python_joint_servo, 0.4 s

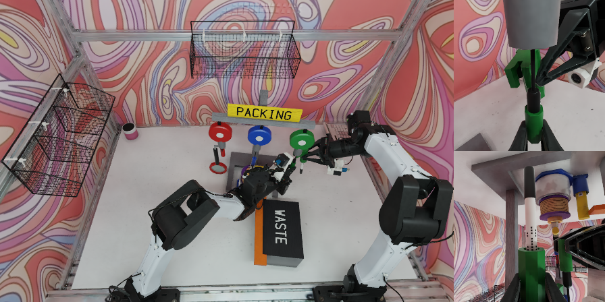R joints -6 104 88 -57 -52 113, 402 -215 204, 26 76 -59, -94 35 2, 23. L joints -51 124 69 52 2 0, 373 -166 170, 60 -80 -6, -80 -60 0, 13. Camera -114 67 872, 63 -1 -78, -2 -100 0
right.servo_j([-0.107, 1.819, 1.541, -0.991, -0.899, 1.973])
right.gripper.move(0.023)
left.servo_j([-0.896, 2.160, 1.205, 0.901, 0.039, 0.003])
left.gripper.move(0.013)

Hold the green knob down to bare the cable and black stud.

right.servo_j([-0.106, 1.815, 1.535, -0.986, -0.926, 1.974])
right.gripper.move(0.000)
left.servo_j([-0.895, 2.161, 1.208, 0.862, 0.040, 0.000])
left.gripper.move(0.000)
